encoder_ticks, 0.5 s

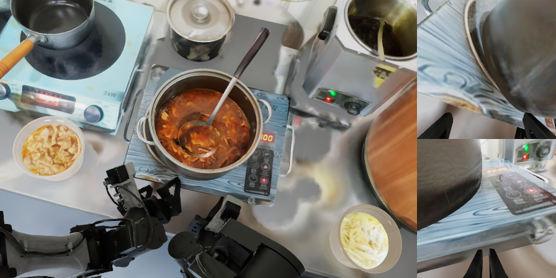R joints 62 112 9 66 65 40, 241 -94 36, 95 -14 -27, -17 -98 -10, 10. L joints -62 76 9 32 -42 -77, 232 51 70, 88 -21 -43, 17 -69 70, 82. Camera 11 6 872, 41 -4 -91, 21 -97 13
2748,3319,2148,2804,2789,2505,10,1345,2907,2146,2412,1573,1174,82

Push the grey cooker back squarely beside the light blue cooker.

2746,3328,2139,2828,2810,2497,10,1345,2907,2146,2412,1573,1174,82
